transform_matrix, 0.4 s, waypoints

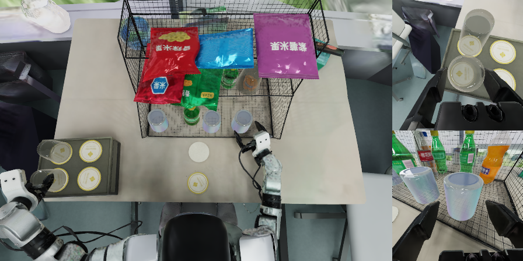R 354 -189 51, 89 39 -25, 40 -92 -1, 82. L 183 475 159, 63 15 -76, 24 -97 0, 57. Camera 136 -3 843, 26 0 -96, -3 -100 -1
right matrix: 0.228 0.397 0.889 0.354 0.093 -0.918 0.386 -0.189 0.969 -0.005 -0.246 0.051; gripper: 0.082
left matrix: 0.742 0.239 0.626 0.183 0.184 -0.971 0.152 0.475 0.644 0.002 -0.765 0.159; gripper: 0.057

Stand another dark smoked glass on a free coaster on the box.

right matrix: 0.250 0.394 0.884 0.385 0.095 -0.919 0.383 -0.176 0.964 -0.012 -0.267 0.036; gripper: 0.080
left matrix: 0.742 0.233 0.628 0.185 0.181 -0.972 0.147 0.474 0.645 0.004 -0.764 0.153; gripper: 0.050
